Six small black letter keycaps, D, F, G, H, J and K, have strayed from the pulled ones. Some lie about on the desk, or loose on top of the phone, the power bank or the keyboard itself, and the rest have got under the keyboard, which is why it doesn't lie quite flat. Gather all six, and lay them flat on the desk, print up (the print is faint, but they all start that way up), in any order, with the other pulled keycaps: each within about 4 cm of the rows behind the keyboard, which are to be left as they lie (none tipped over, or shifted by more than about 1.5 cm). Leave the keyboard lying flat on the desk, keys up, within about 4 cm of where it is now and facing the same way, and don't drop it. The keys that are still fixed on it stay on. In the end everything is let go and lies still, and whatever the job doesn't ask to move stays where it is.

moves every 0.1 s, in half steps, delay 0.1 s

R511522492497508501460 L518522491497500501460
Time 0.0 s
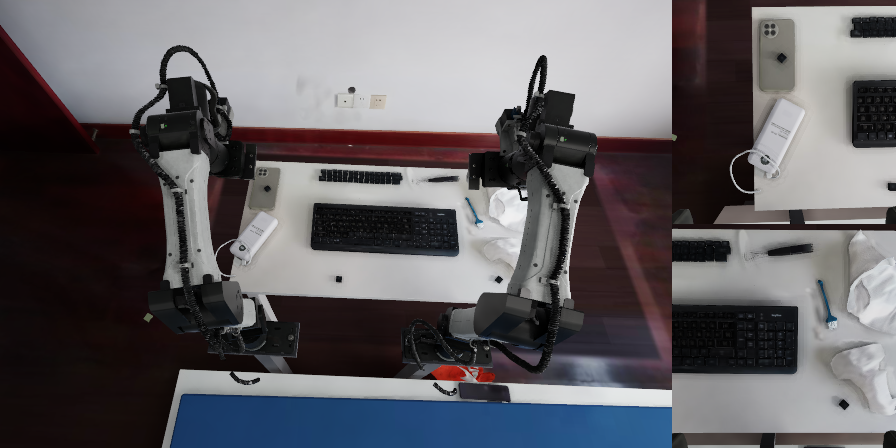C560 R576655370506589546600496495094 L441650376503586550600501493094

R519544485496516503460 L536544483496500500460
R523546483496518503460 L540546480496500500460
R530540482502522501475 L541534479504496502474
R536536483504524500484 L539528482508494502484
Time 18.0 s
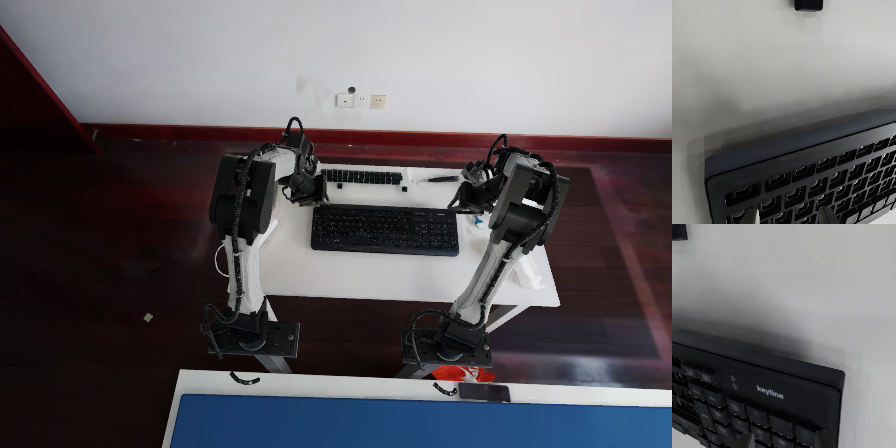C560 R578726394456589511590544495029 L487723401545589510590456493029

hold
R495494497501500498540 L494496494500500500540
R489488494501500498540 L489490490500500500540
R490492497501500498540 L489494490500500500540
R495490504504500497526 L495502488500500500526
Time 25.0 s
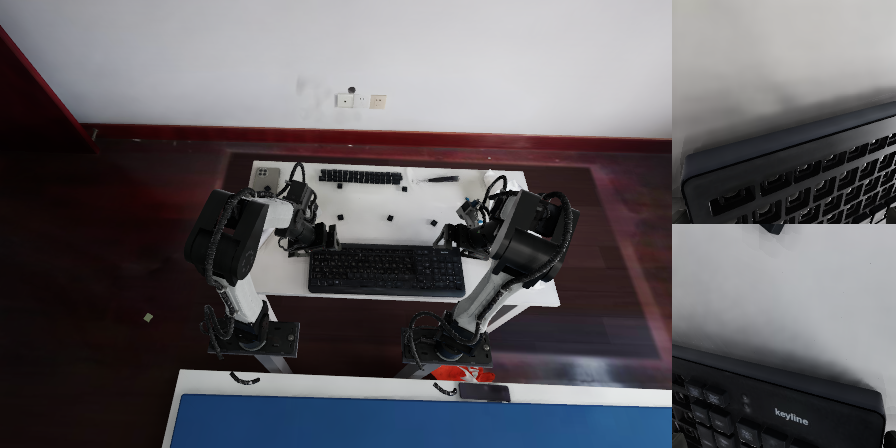C560 R572732364458590512590543494094 L487729366545589505589455496094

R512502486498498504500 L488494523510500498500
R518498487499498502500 L481492524511498501500
R522472489 L478470520509500500500
R523448487 L475446516509502500500
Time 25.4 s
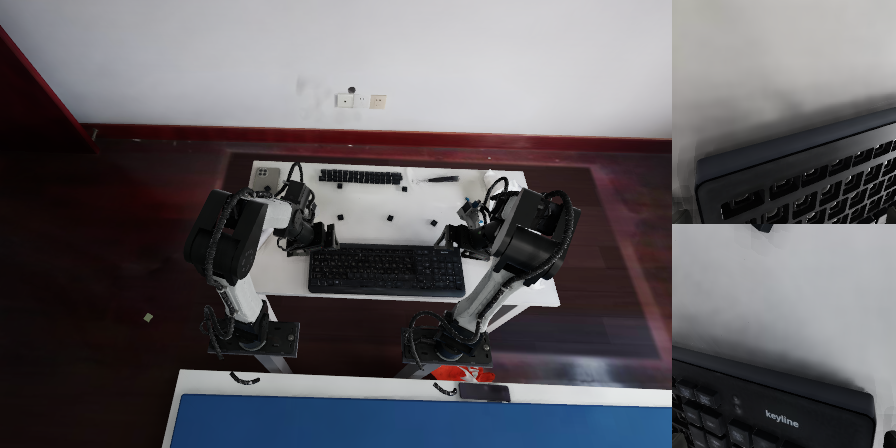C560 R573733364458590511590543495094 L486729367545589507589456496094

R513452484 L484448514509504500500
R504464480 L492452516509504500500
R497476476 L500466513507504499500
R498480478 L498474508504504500500
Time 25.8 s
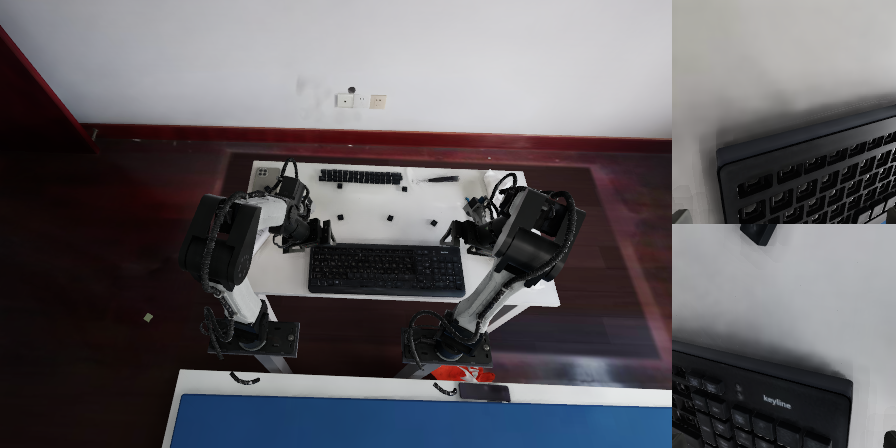C560 R576729365457590511590544495094 L484726368544589509590456496094

R499480484 L499474511507502499500
R500484487 L500474513507502499500
R498492490 L501476516508502497500
R497500492 L501482512505502498500
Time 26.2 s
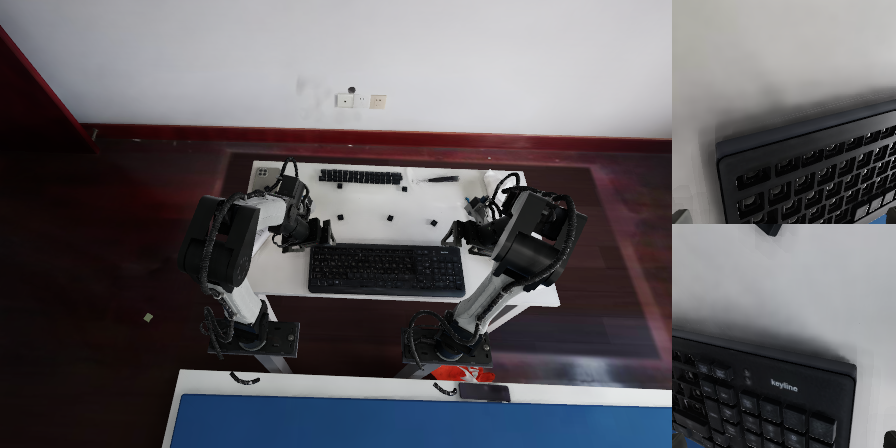C560 R576726364457590511590544496094 L484724368544589509590456495094

R498504495 L500492504
R499504497
R499504497
R499504497
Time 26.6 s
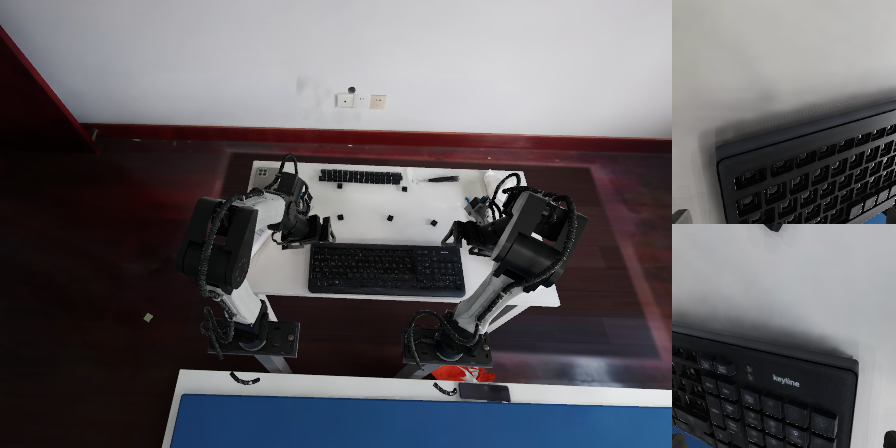C560 R576726363457590511590544496094 L484723369545589510589456493094

R499504497
R499504497
hold
hold
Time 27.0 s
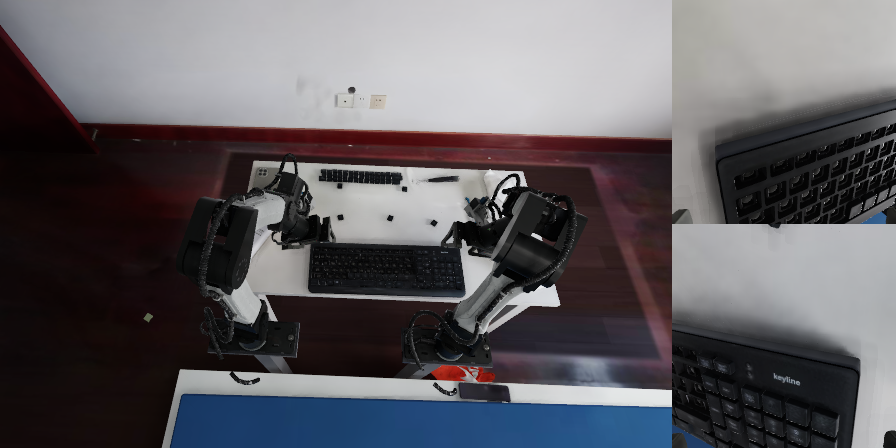C560 R575726363457589510590544496094 L484723369545589510589456493094

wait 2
R497490519503504486495 L510488519507502513495
R490478536508506472495 L519476537513506527495
R484476564512508461492 L529478561519508537492
R481478587513508457492 L530494568516506542492
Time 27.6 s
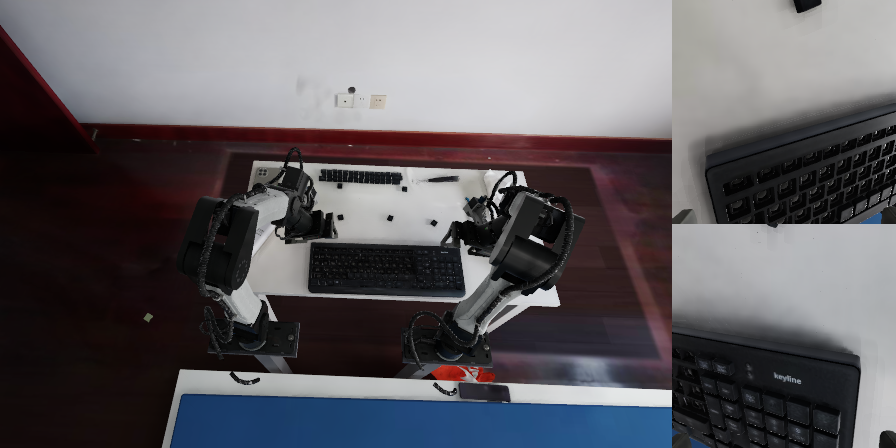C560 R574725364462592510592538495089 L487718373542590513590459488089

R491492581511512465492 L510520553507498542492
R500496590512514464492 L505542550503496547492
R504494604518516462492 L504544552504496548492
R502494603519514465492 L507538551504496543492
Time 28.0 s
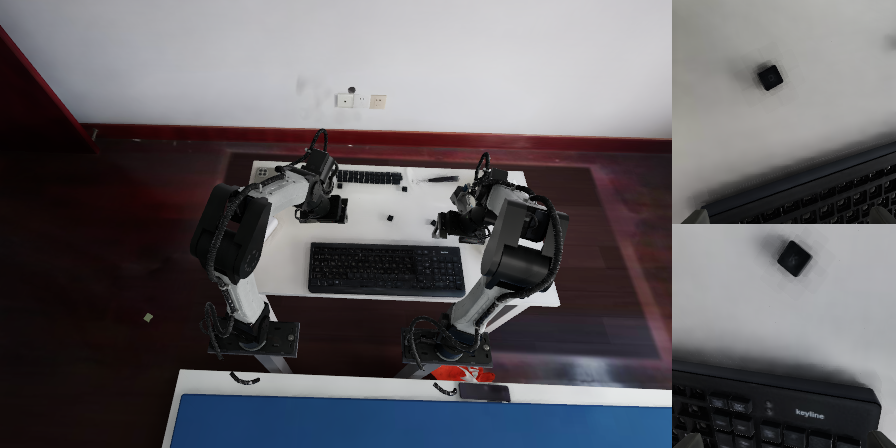C560 R570724373481597513598520496076 L495715385528594520595476479075

R500510595518512466492 L504544548508498540492
R505520580515514467492 L497552537507496538492
R506522575516512470492 L496558529505496537492
R506518571517512473492 L493556526505498534492
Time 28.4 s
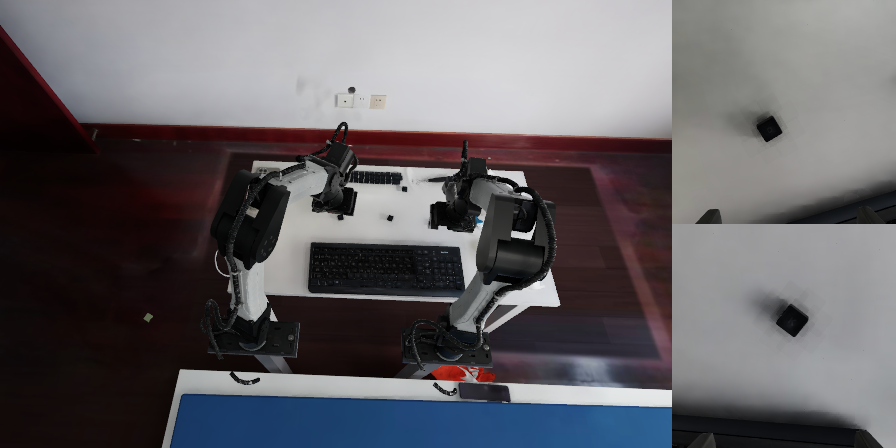C560 R568728380494599515600506495064 L499718392517595525596489476063

R507510565517510480492 L492548523505496530492
R507510556515508485492 L488546514503496524492
R508510549515506490492 L486546509501496519492
R504512543513504493492 L486550504499496515492
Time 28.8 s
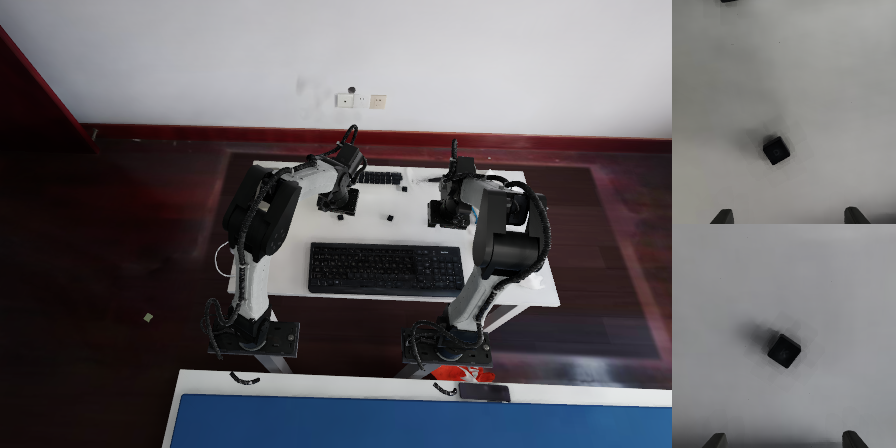C560 R569730383501599517600500492054 L500720394511596527597496475052

R501514541512504495492 L488552505500496513492
R498518538512504495492 L490552506500496513492
R498520533509502496492 L490552506502496513492
R498514530509502496492 L492546507503496511492
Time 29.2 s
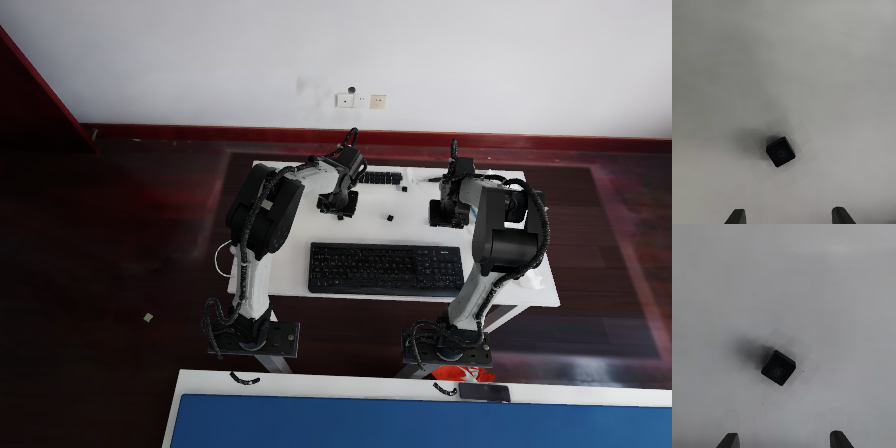C560 R570731385502598519600499492042 L499723394509596525597497475040

R498512526507502495492 L492542507503496511492
R497510523507502495492 L491540504503496511494
R497510523506502497495 L489542503501496512500
R498510521506502497500 L490542502501496512500
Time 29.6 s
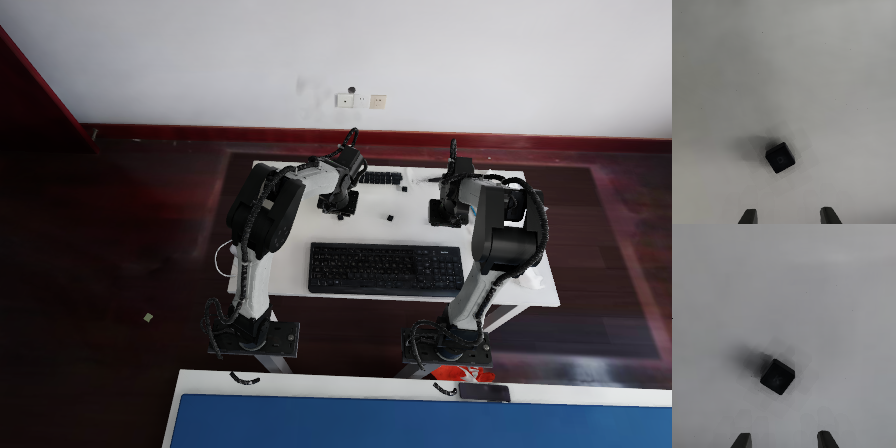C560 R570732386503598520600499491031 L500723395509596526597497475031

R496510520506502497500 L490542502501496512500
R497506519506502497500 L491534500502496510500
R500502513 L492520498502496505500
R503500508 L494508499
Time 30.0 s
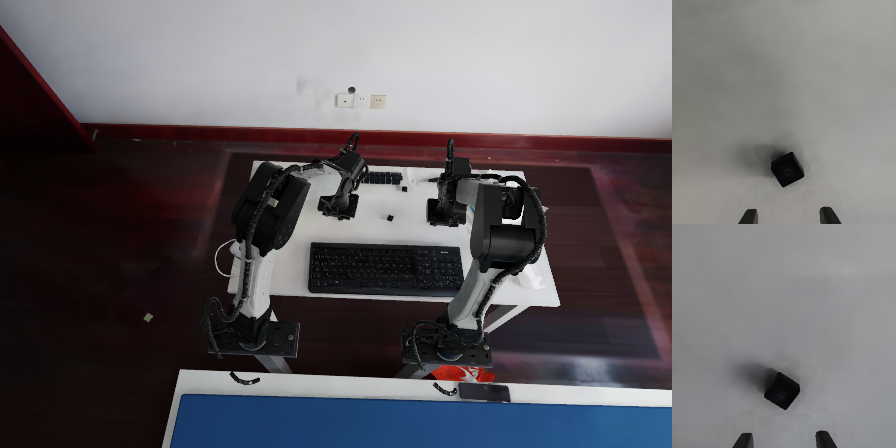C560 R569733388504598522600498491030 L499728395505596526597501476030

L497504501
hold
hold
L499502497
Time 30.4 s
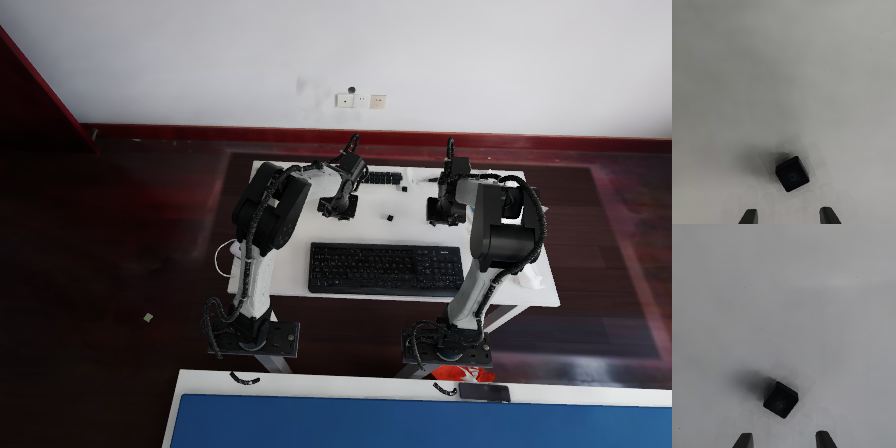C560 R570733389505597523599497490030 L498728395504596528597502477030

L499502497
hold
R499504497499514502508 L501502498497490501508
R498504499499526502508 L503504499497478501508
R498506499499538502505 L504504500497470501505
R496506503499544502500 L505500503500464500500
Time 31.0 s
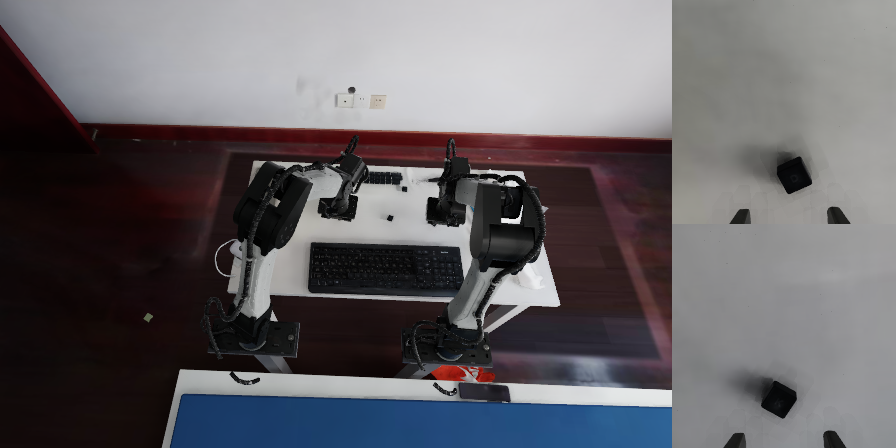C560 R569734389506597522598498481037 L498730394502596526599502484038

R498504504500548500500 L507492508500462500500
R500502504500550500500 L507488513503460499500
R503500508503550499500 L507490513502458501500
R503496511503552499500 L502492505499458502500
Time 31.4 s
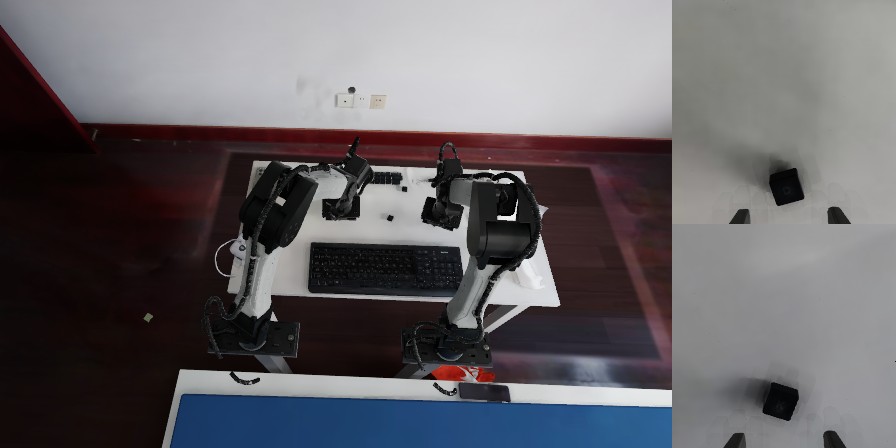C560 R569736388510598519593497463037 L500731396499596528600501500038

R502494513503552499500 L499494502497458501500
R503492515503552499500 L497494501496458503500
R504496514503538499500 L496498503498470504500
R506502510501524498500 L496502503498482504500
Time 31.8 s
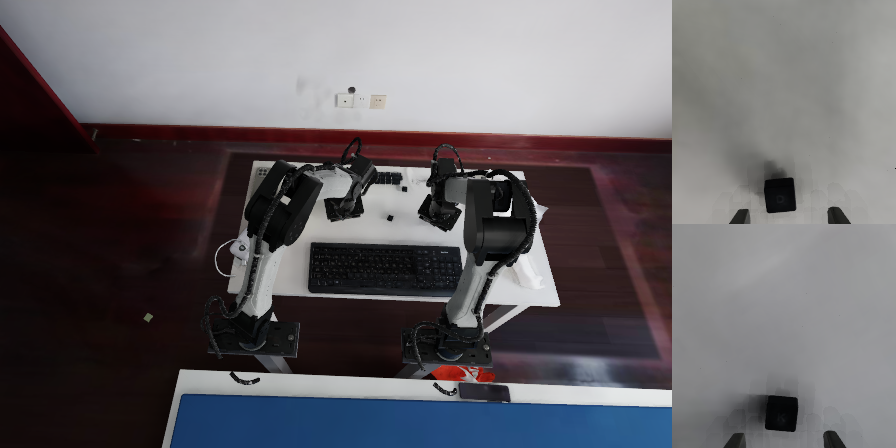C560 R568737389515597518582498442037 L500732397494596527598500519038

R504500505499512497500 L494500499498490504500
R505500507501506498500 L495502502498494504500
R503502511 L495504504
R503502511 L495504504
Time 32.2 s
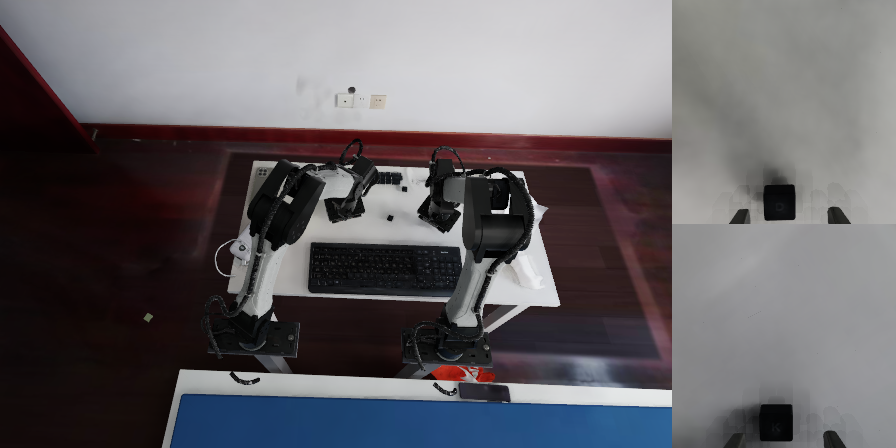C560 R569738389516598516577498436037 L500733397493596526597500525038

R505504512 L496504507
R506504514 L497502510
R506500514 L495500509
R505498512 L498498508
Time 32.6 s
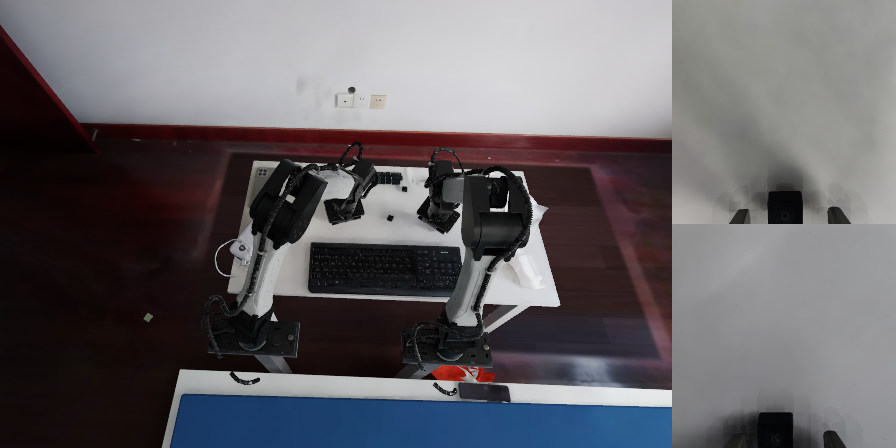C560 R569740389516598515577497436037 L500735396492597525597502525038

R505496512 L500494509
R505496512 L500494509
R505496512 L500494509
R503496511 L500494509
R503496511 L500494509
R505496512 L499494511
R505496512502502496495 L499494511502500501495
R505496512502502496495 L500494509502500501495
R505496512501502498492 L501494507502500501492
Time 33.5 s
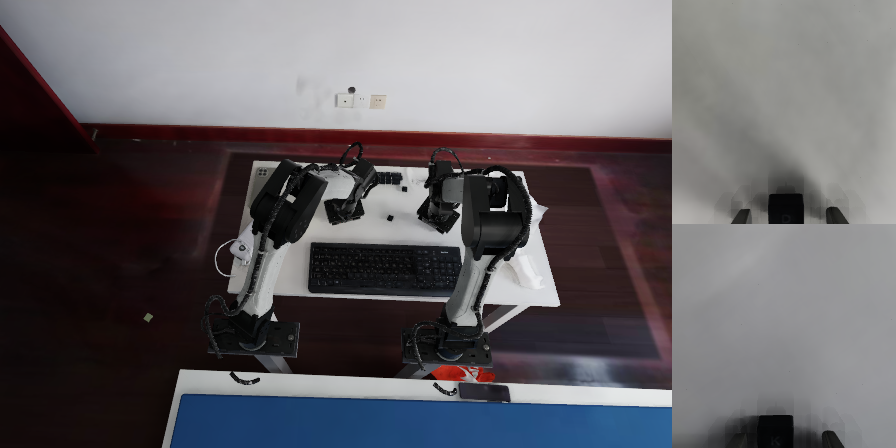C560 R569740389516598515577497436035 L500736396491596525597502525035

R504496509501500498492 L500494504502500501492
R503496506501500498492 L498496504500500500492
R501496503501500498492 L499498502499500502492
R501496503500500500492 L498498499499500502492
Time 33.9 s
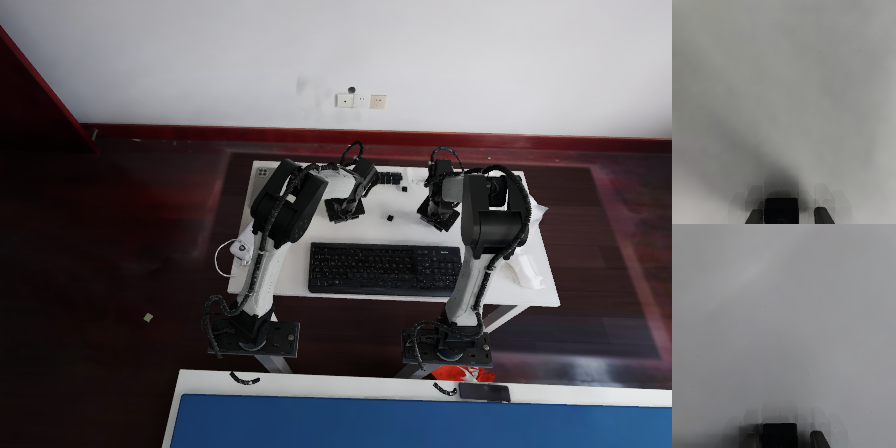C560 R569740390517597515577497436023 L500735397491596526597502525023

R501496503500500500492 L498498499500500500492
R501496503500500500492 L496502495497500501492
R498498499500500500493 L496502495497500501493
R499498497500500500494 L496502495497500501494
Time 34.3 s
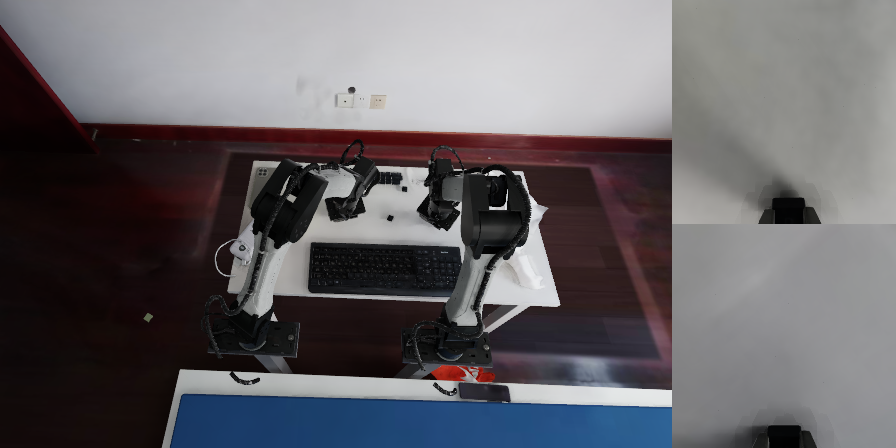C560 R569740391517597516577497436014 L500735398491596527597502525014

R499500497500500500495 L497502494497500501495
R500500496500500500495 L496502495497500501495
R500484496500500500506 L497486496497500501506
R500468496 L496470495
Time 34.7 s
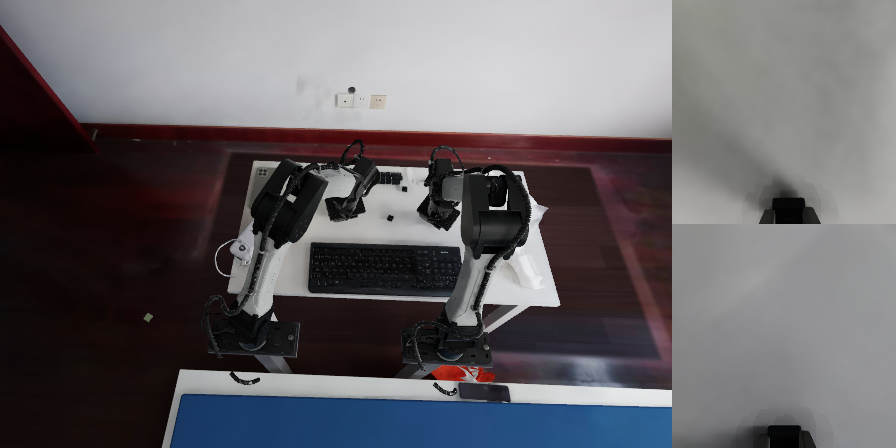C560 R569740391517597516577497436014 L500735398491596527597502525013

R499444497 L498446495
R500420500 L500424500
R500404504 L503408504
R500406500 L503396504507500495500
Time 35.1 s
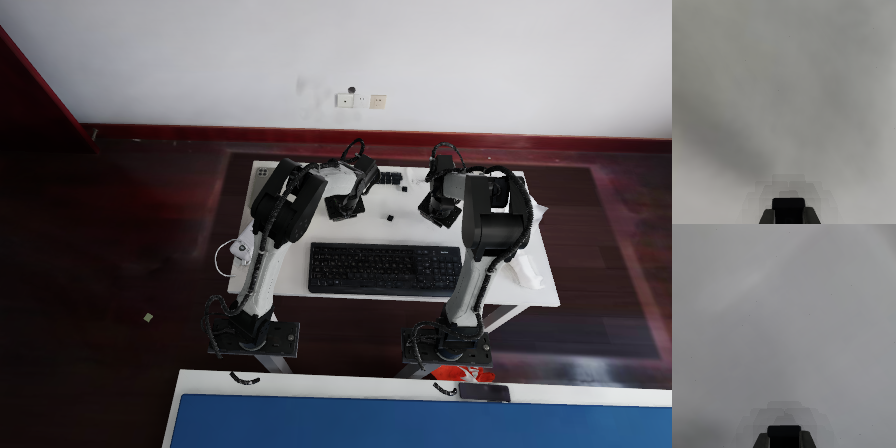C560 R569733392517597516577497436014 L499731397489597523597505525013

R499426493 L503400504507500495500
R500442487 L502412501507500495500
R480464508497488501500 L494438524505508496500
R460476533499474502500 L484460543504514497500
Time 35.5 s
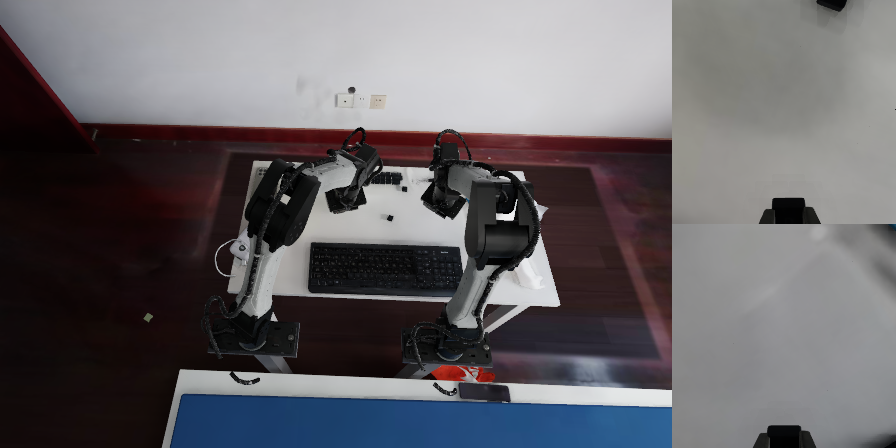C560 R569726392517597516577497436014 L500723398489597524597504525013

R456484540502472501500 L486468549505516496500
R444502547497466501500 L487484554504520497500
R440516545493462501500 L491504552499524497500
R442516546495464502500 L495512547496524498500
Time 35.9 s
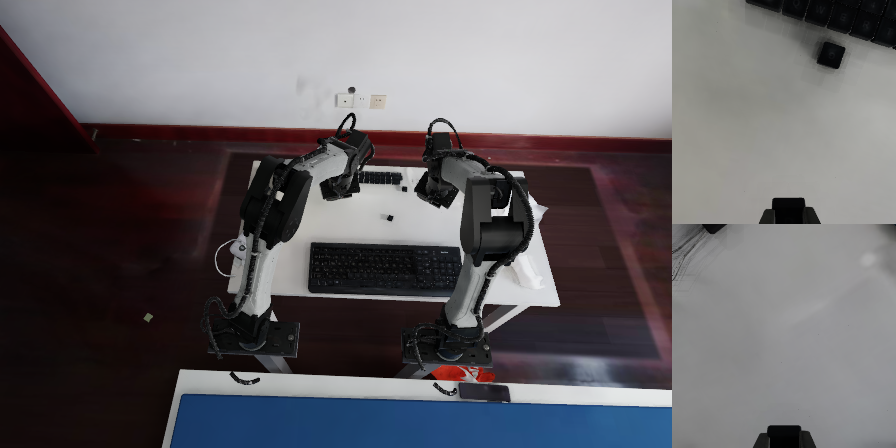C560 R564723400516597520583498445014 L496719406491596528598503521013

R437512551496460503500 L493514553497524496500
R434510551495460504500 L493512557497526496500
R438510549495462504500 L498508555498526495500
R434516549494460506500 L498516555498526495500
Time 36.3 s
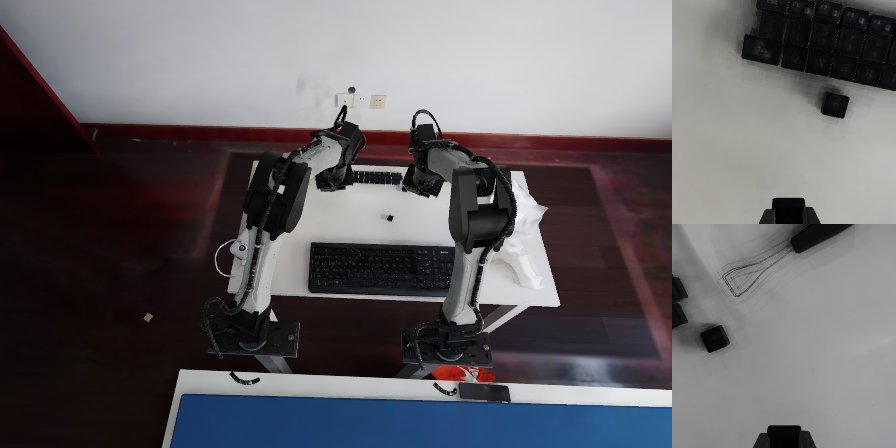C560 R556725409514596522591496459014 L492721415492596528599504513013

R431522545493458505500 L496524550497528496500
R436522543493460505500 L500526543497526496500
R442534533493462505500 L503534533498524495500
R451540520493464505500 L508534524498522495500
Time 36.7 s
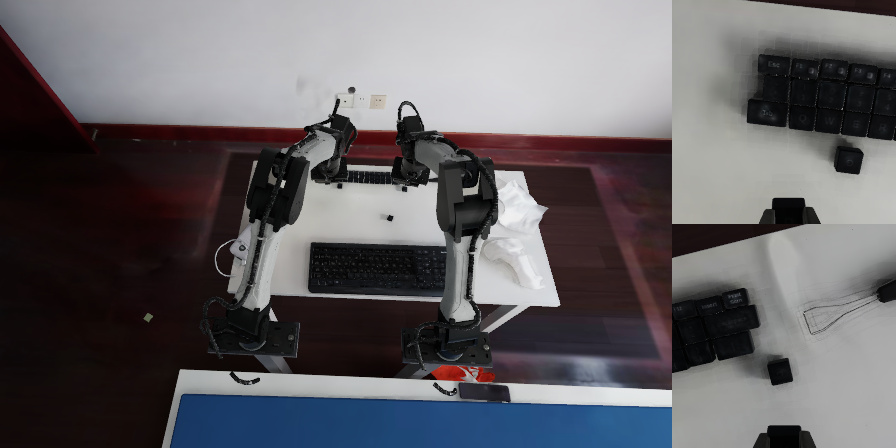C560 R549727419512596524596495474014 L489725423493596528600506504013

R459544514493466505500 L514532521499522493500
R463540514494470506500 L516526525502518492500
R465528515498474508500 L520516526506516489500
R468522513501480507500 L522510527508512489500
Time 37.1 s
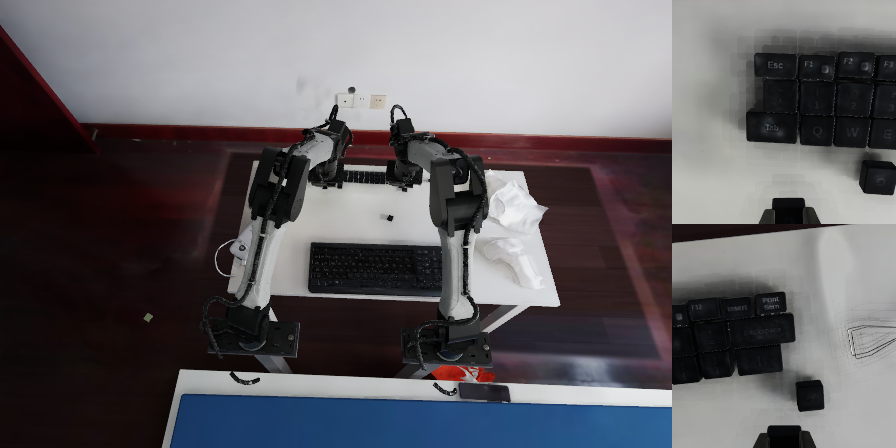C560 R546734420510597521599493486014 L487731423493597523600508496014

R471520512503486508500 L522508527510508489500
R473520513503488508500 L522510523508506489500
R476524512503490508500 L521514520507506490500
R477526510503490508500 L518518517505506491500
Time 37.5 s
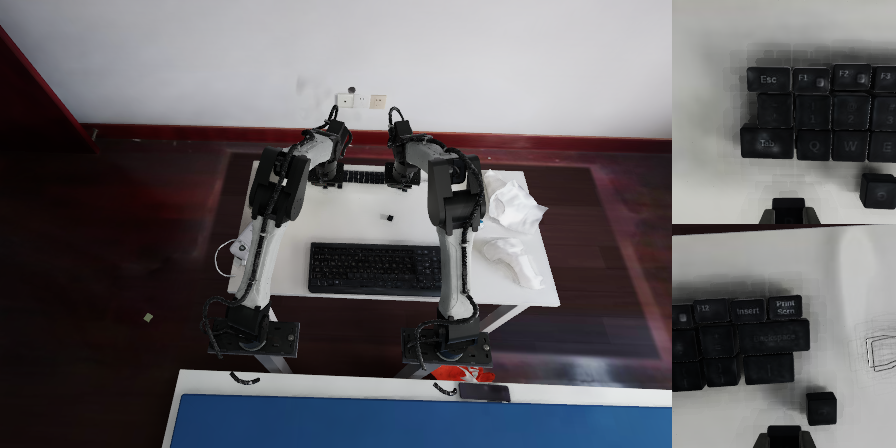C560 R545736421509597521599493489014 L488733425495597525600507494014

R477526510503492508500 L518518517505504491500
R476522508503492508500 L518516514505504491500
R478518504502492510500 L518510514506504489500
R478516502500492509500 L519504515507504490500
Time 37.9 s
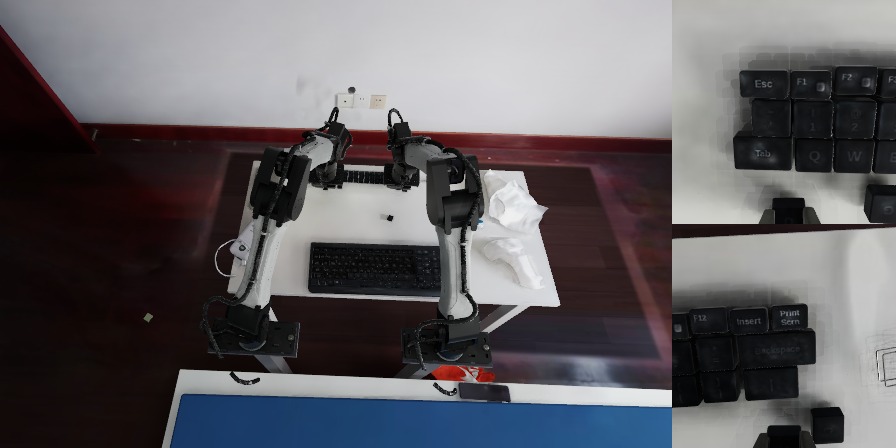C560 R545738422509597522599493490014 L488734425495597524600507494014

R479514500500492509500 L518506514505504491500
R479514500500492509500 L515506510505504491500
R479514500500492509500 L515506510505504491500
R483514498499492506500 L514506507504504493500
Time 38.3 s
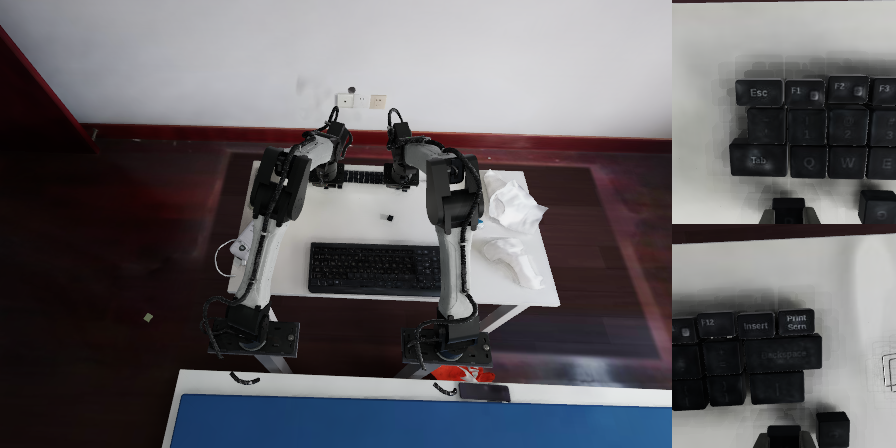C560 R544738422507597523599495490014 L489734426496596526600505494014

R487512495498494504500 L510508503
R492510494 L504508500
R496506495 L502506496
R501502498 L500504496
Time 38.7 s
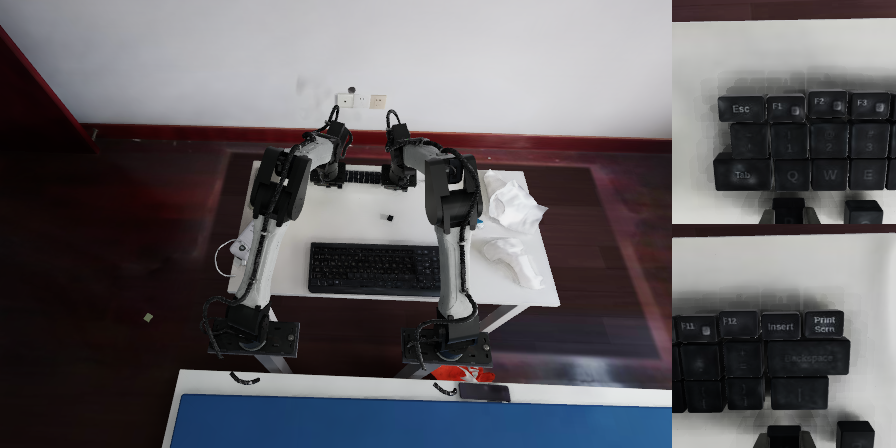C560 R542740422504597523600497493014 L490735427499596528600503492014

R503500499 L498504495
L498504495
L498504495
R503500499500502500516 L498504495497500501516
R503500499500502500516 L498504495497500501516
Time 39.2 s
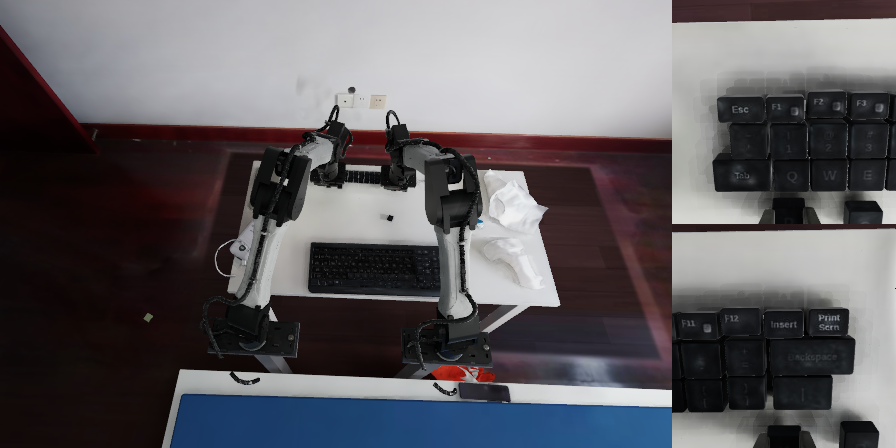C560 R541740422504597522600497494016 L490735427499596528600503492016

R503500499500502500511 L499502497497500501511
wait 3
R502484496 L498482495
R502470492 L499466488
R501450485 L499442481
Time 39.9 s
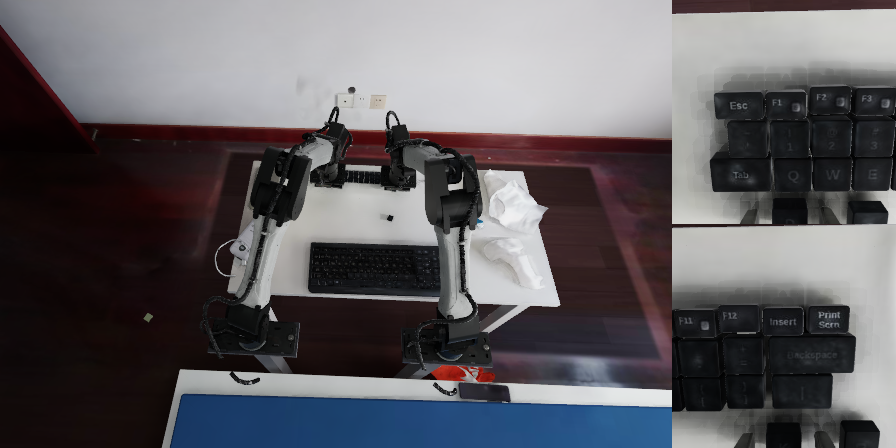C560 R541740422504597522600497494029 L490736427499596527600503492029

R500428478 L498420474
R499418477 L497400471
R495414475504498500500 L500382475
R493428467 L501382485506498497500
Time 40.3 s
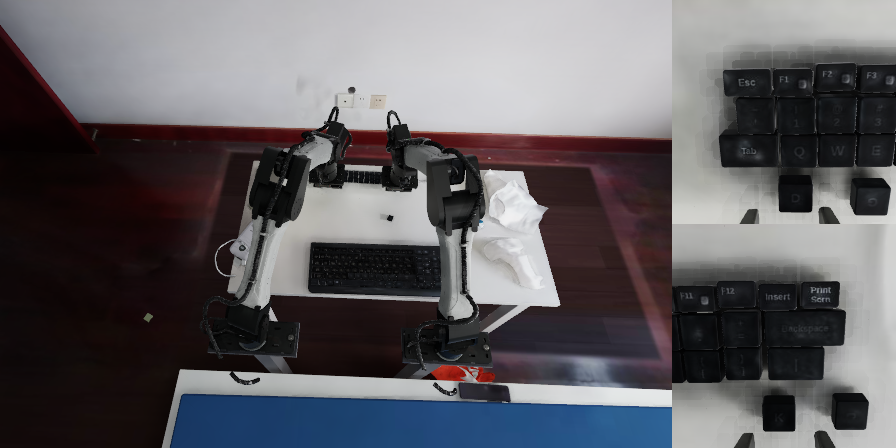C560 R542737419504598521600497494029 L489733424498597524600504492029

R490446454 L503394490508498497500
R490458447503496499500 L476414494508484497500
R488460451 L450426496508468497500
R487456459508496502500 L425432497508456497500
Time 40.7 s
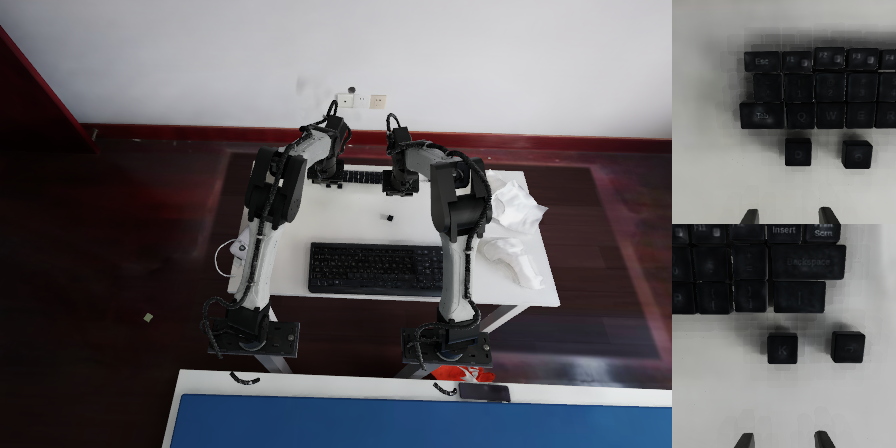C560 R541734410504598518600496496029 L488727422498597524600503494029

R486454470512496502500 L403440496507448499500
R488454489514498503500 L424444498507460499500
R487456486512498502500 L427446498509460500500
R486460484512498502500 L425446497510458503500
